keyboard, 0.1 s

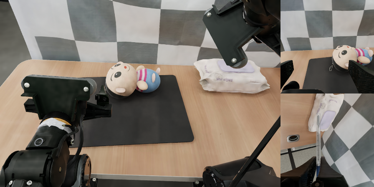R 256 192 382, 52 62 59, -36 -47 81, 7. L -137 314 338, 1 21 98, 100 6 -2, 100. Camera 467, 1 69 72, 100 -1 0

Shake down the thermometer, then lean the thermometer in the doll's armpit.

R> d2 f13 w4 k2 e1 x7
